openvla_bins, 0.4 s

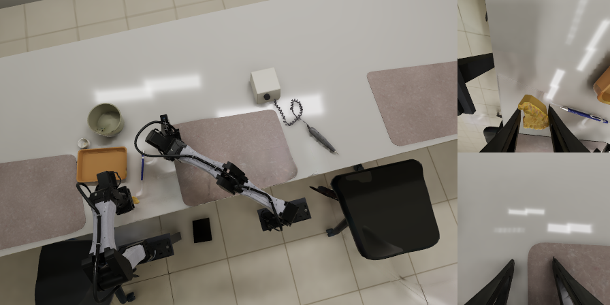R -279 -95 1269, -21 -47 86, 97 -20 13, 56. L -418 208 1157, 1 22 97, -37 -90 21, 38. Camera 1243, 1 -22 -98

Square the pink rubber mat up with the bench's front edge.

131 128 120 127 128 126 156 128 128 128 128 128 128 84
